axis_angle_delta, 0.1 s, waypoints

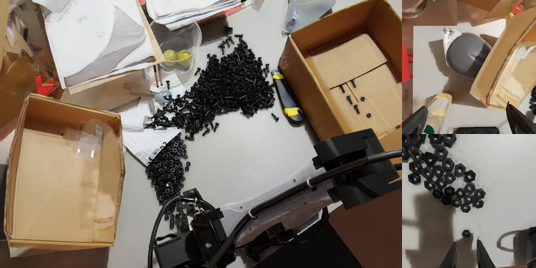R 41 -62 31, 5 4 -100, -24 -97 -5, 21. L 269 274 304, 43 -2 -90, -1 -100 2, 92. Camera -14 -18 932, 29 -19 -94, -55 -84 0

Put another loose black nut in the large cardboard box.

right position: -0.1 0.2 -0.2; rotation: 0.68 0.34 0.65 0.8; gripper: 2.0
left position: 0.0 0.0 0.0; rotation: -0.23 -0.96 0.12 0.1; gripper: 9.2
